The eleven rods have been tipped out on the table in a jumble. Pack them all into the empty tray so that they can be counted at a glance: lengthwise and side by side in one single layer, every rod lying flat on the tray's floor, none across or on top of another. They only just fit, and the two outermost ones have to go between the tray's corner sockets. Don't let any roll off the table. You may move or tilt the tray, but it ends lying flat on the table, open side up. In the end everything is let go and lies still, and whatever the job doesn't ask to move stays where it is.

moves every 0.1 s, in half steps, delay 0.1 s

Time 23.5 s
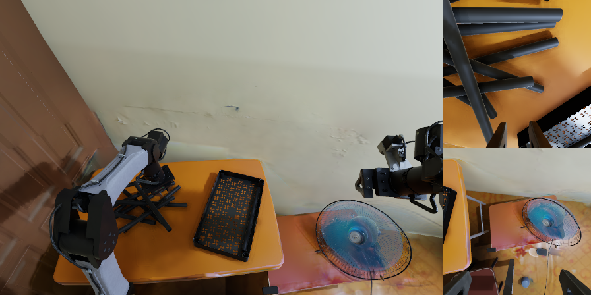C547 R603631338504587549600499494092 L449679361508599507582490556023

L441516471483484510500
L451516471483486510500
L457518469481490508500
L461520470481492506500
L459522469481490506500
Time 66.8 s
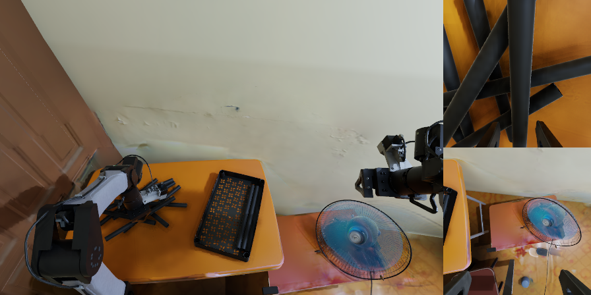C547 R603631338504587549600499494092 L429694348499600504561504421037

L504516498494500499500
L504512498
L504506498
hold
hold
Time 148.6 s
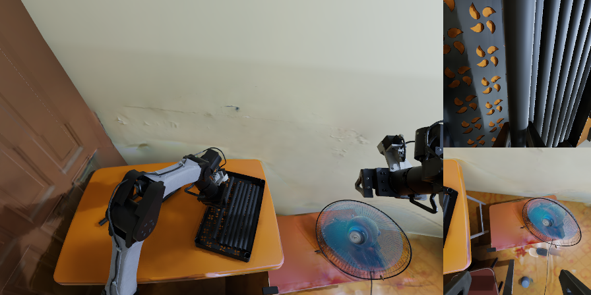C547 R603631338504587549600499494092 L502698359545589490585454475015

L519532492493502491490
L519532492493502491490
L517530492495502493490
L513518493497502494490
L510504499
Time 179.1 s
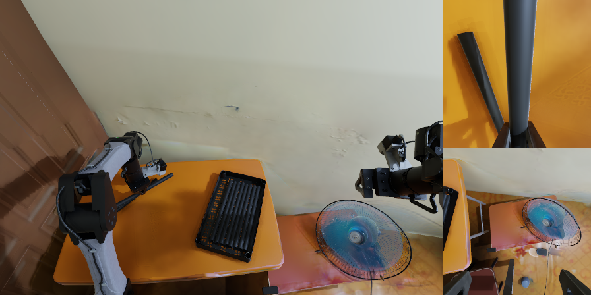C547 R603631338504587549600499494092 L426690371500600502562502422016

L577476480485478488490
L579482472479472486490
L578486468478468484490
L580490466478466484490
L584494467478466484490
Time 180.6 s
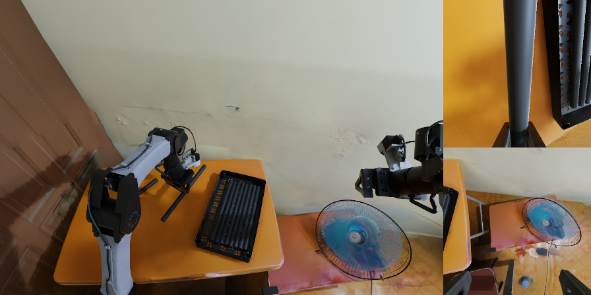C547 R603631338504587549600499494092 L469683366523597490585475454016

L589506492490466479490
L591508492490466479490
L590512490492472483490
L590514490492478485490
L583528491493484489490
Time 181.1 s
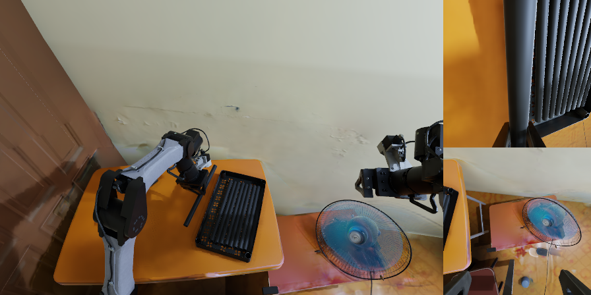C547 R603631338504587549600499494092 L484682364532594491589467468016

L577542494495488491490
L559562498495490493490
L542574499495490493490
L524560499495492493490
L518554502497492494490
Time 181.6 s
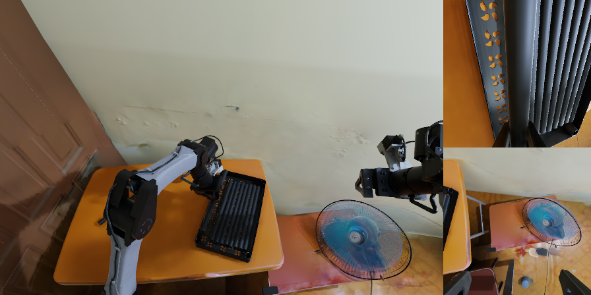C547 R603631338504587549600499494092 L495690362534594490589465472016

L518546504499494494490
L516540500499496494490
L514542498497496494490
L513542495497498494490
L513540495497498494490
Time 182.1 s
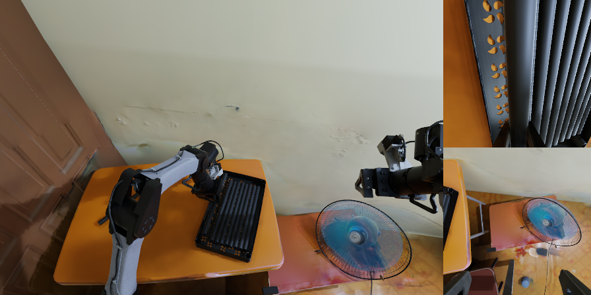C547 R603631338504587549600499494092 L495695363534594492590465473016

L513538495496498496490
L513536493496498496490
L513536493496498496490
L511532491496498496490
L515530492494498495490
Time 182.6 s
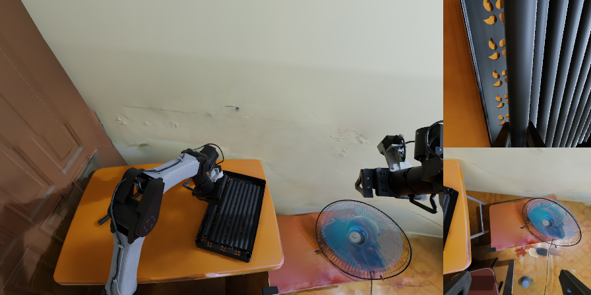C547 R603631338504587549600499494092 L495699363535593492589465473016

L517528490494498495490
L517526490494496495490
L515522490496496496490
L511518491496496496490
L509518491494498495490
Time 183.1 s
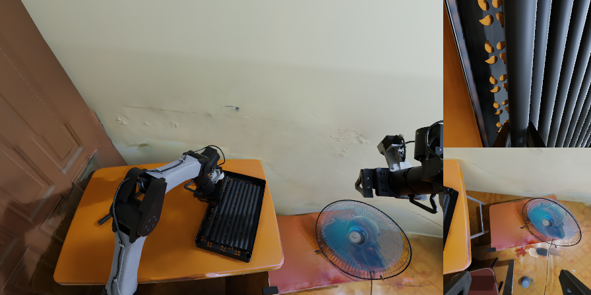C547 R603631338504587549600499494092 L496701363535593492589464473016

L509516491496498496490
L509516491496498496490
L509514491496498496490
L509508495
L506504499
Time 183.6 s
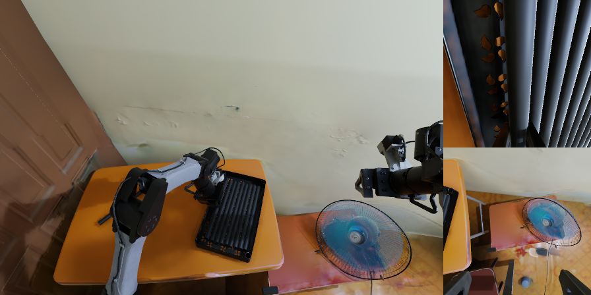C547 R603631338504587549600499494092 L497703362536593491589463474016

L502504498
L500504498
L500504498
hold
L500504498498500500514
L500504498498500502507
L500502498498500502505
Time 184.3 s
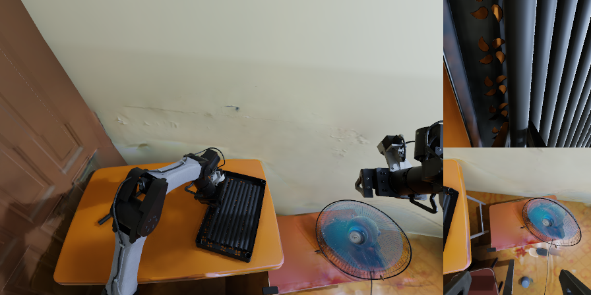C547 R603631338504587549600499494092 L498703362537592491589462474020

L496504500
L494504499
L494504499
L494504499
L494480499
L496456502
L486418502501502506500
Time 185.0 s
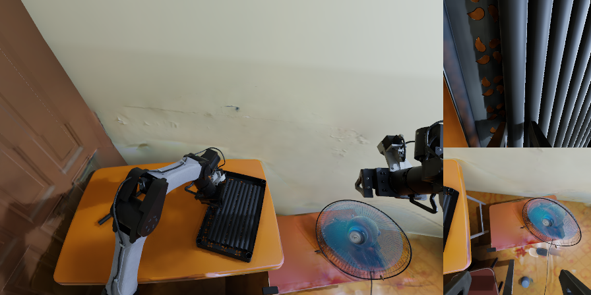C547 R603631338504587549600499494092 L498702362538592491588461474023

L475382503503506508500
L456386501505508511500
L432404497505512513500
L413432491504514515500
L400438497507512513500
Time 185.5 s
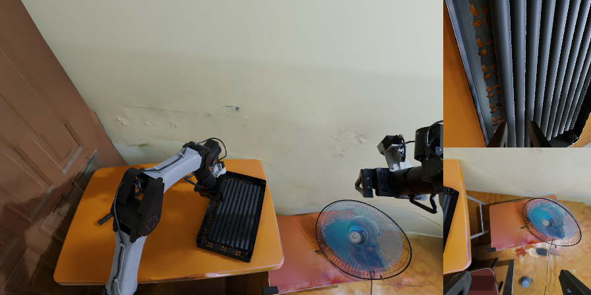C547 R603631338504587549600499494092 L496693363534593488589464472023

L399438505513514511500
L403438506515516510500
L405442502515518510500
L404448498513518511500
L400454493513518511500
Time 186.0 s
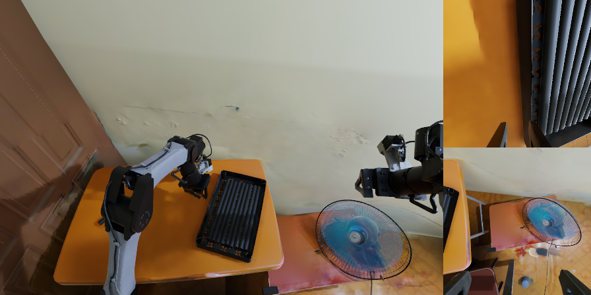C547 R603631338504587549600499494092 L482691366528595487589469466023

L400456491511518513500
L401456489511518513500
L402456491511518513500
L403458489511518513500
L403458487511518513500
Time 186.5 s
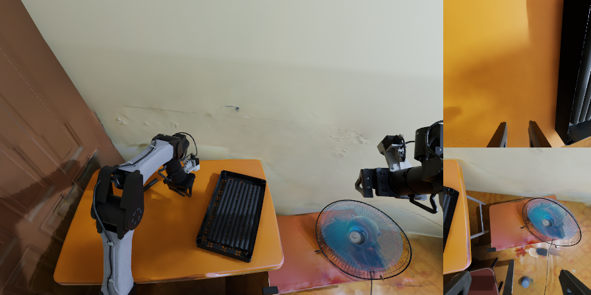C547 R603631338504587549600499494092 L467691367522597489588475459023

L403458487511518513500
L403458487511518513500
L403458487511518513500
L405460488511518513500
L405460488511518513500
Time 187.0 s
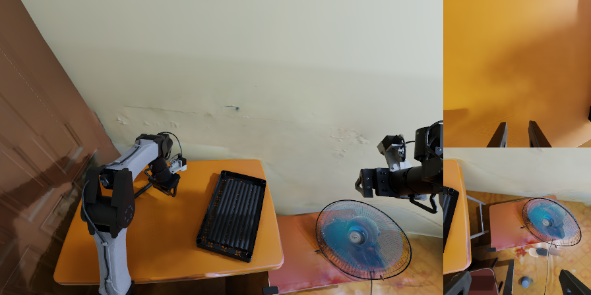C547 R603631338504587549600499494092 L452692369516598490586481453023

L407462490513518513500
L407464490513518513500
L408466492515518514500
L410468498517520514500
L409470504519520514500
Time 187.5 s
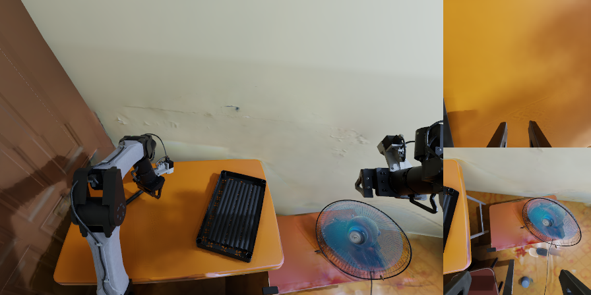C547 R603631338504587549600499494092 L437694368511599490583485447023

L411472508519520514500
L410474510521518514500
L433472507517516512500
L437472505517514512500
L441472506517514512500
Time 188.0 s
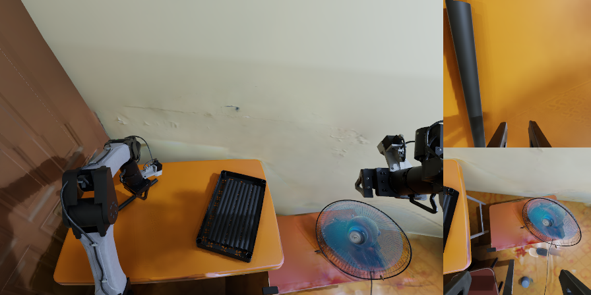C547 R603631338504587549600499494092 L424696368506600493580491440022

L439474505515512512500
L447470504513510509500
L453468505513508509500
L457470503511508509500
L457472503511506509500
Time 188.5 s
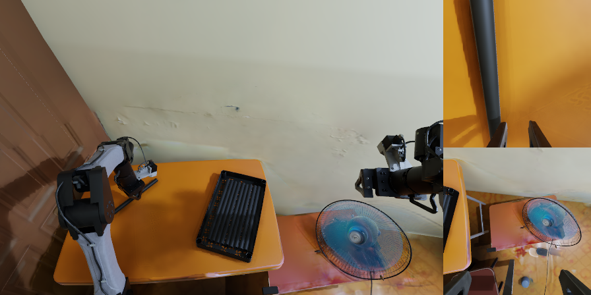C547 R603631338504587549600499494092 L418697369504600496577494436022

L458474501511506509500
L458474501509504509500
L460476500509504509500
L460476500507504507500
L466476498507504507500
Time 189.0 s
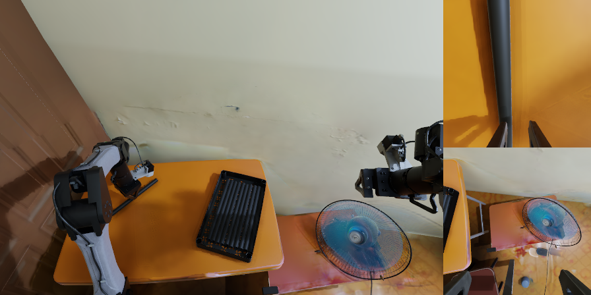C547 R603631338504587549600499494092 L414698370503600498576496435022

L470476497507504507500
L476476497505504507500
L478476498505502507500
L478476496505502507500
L478476496505502507500
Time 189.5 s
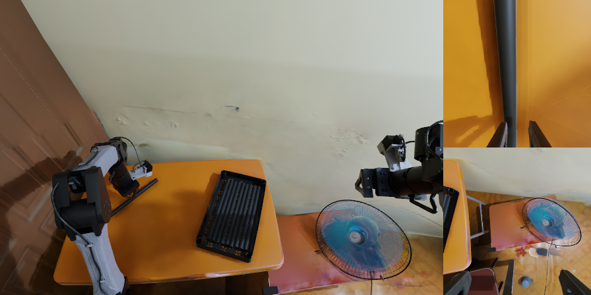C547 R603631338504587549600499494092 L413698370503600499575497434022

L480476498505500507500
L486478498506500505500
L494478499506500503500
L498484500
L500492500
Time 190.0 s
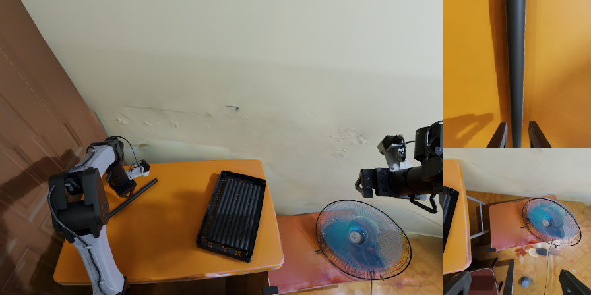C547 R603631338504587549600499494092 L410695370500600501575500434022

hold
L500504498
hold
L500520500498500500515
L500532500500500500515
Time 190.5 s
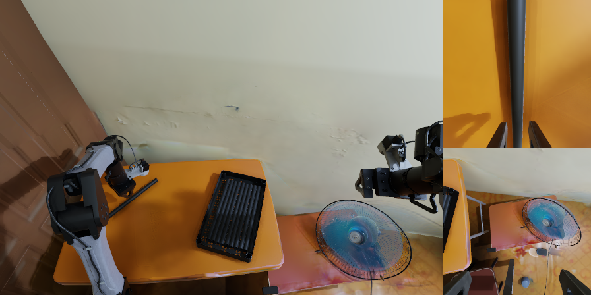C547 R603631338504587549600499494092 L410694370500600501575501434026

L500534502500500500508
L499534506
L499532512
L499534510
L499530506
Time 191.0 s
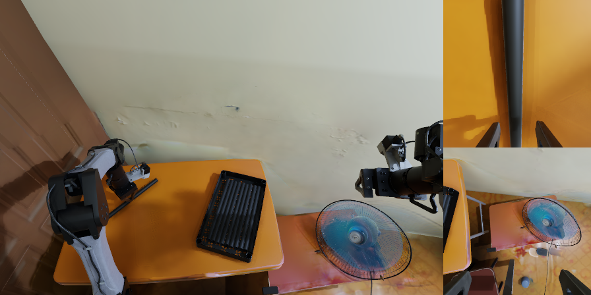C547 R603631338504587549600499494092 L410698369500600502575501434036

L499532506
L499534506
L500538504
L500542502
L500540502
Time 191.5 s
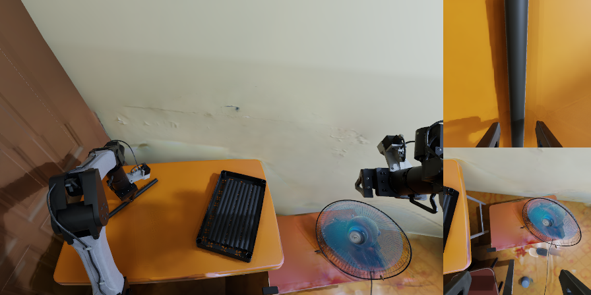C547 R603631338504587549600499494092 L410700370499600503575503434036

L500536502
L500532502494500499500
L500530500494500497500
L500530498494500497500
L500526498494500499500
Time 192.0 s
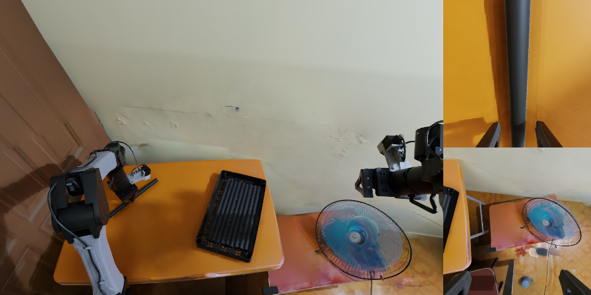C547 R603631338504587549600499494092 L410702370499600503575503434036

L502514500
L502504500
hold
hold
hold
L502500502500500500463
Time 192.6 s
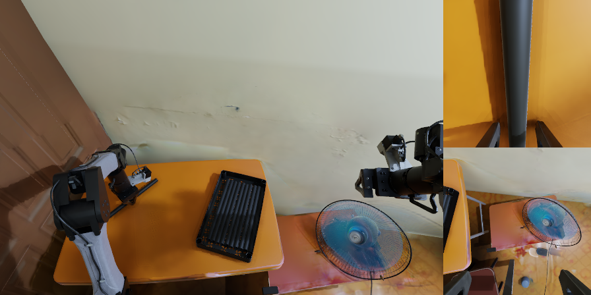C547 R603631338504587549600499494092 L410705370500600501575501434036

L502498502500500500463
L502498502500500500485
L502500500500500500485
L500500500500500500485
L500476500
L500452500
L502422500
L502394498
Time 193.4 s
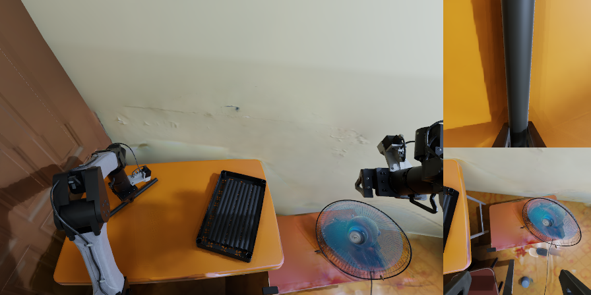C547 R603631338504587549600499494092 L410703370500600501575501434016

L503410490
L504434482
L505454476
L504460480
L503460486
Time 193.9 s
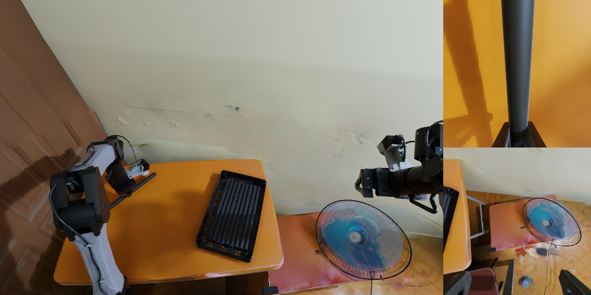C547 R603631338504587549600499494092 L409696371500600500575500434016

L503460490
L501464494
L500474498
L500488500
hold
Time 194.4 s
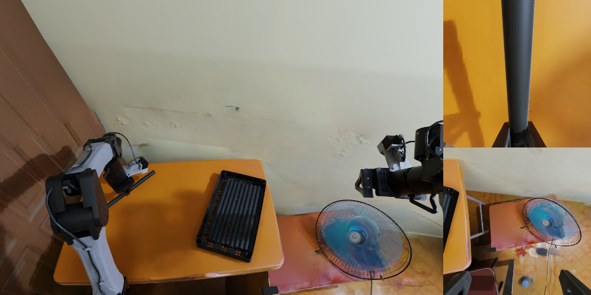C547 R603631338504587549600499494092 L410691370500600501575501434016

hold
L500504502
L500504502
L500504502
L500504502
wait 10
L522494500500496500490
L544484499
L563478497500490498490
L575470492498486498490
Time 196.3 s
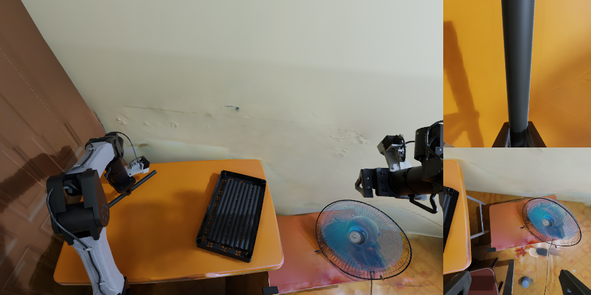C547 R603631338504587549600499494092 L412691370499600501575501434016

L576464486498482496490
L574458482498478496490
L574458482500478496490
L576460484500478496490
L578464484500478496490
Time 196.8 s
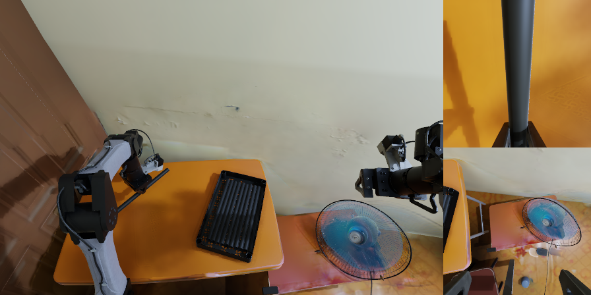C547 R603631338504587549600499494092 L427688370500600500579500438016

L578468484499476494490
L580470483499476494490
L580472483501476494490
L580476483501476494490
L582476483501476492490
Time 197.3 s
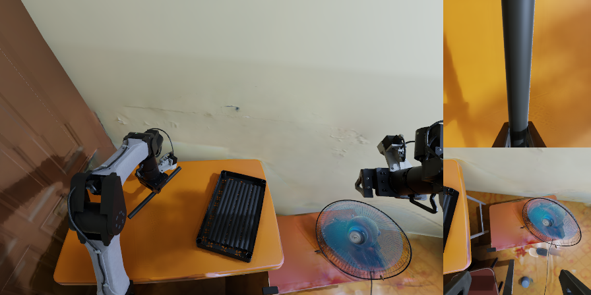C547 R603631338504587549600499494092 L441686369499600499584500445016

L580476485499476492490
L580476485499476492490
L582480485499476492490
L583488481497476492490
L583492481495478491490
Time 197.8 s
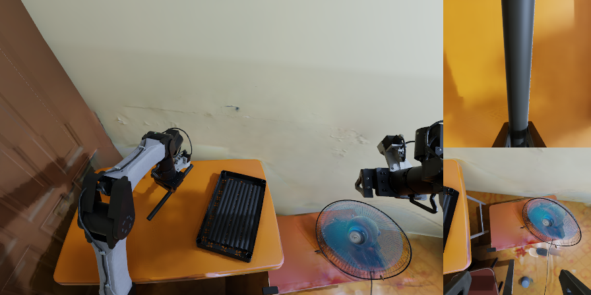C547 R603631338504587549600499494092 L456684368500600502588501453016

L582496483493478491490
L582500483493476491490
L581510481489476493490
L581514479488476495490
L581512481488478495490
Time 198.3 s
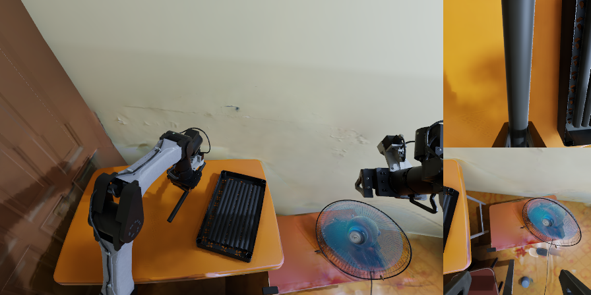C547 R603631338504587549600499494092 L471682367503600504592499461016

L581512481488480495490
L579510480488482495490
L575520480488484497490
L571528477488488497490
L551528479488490499490
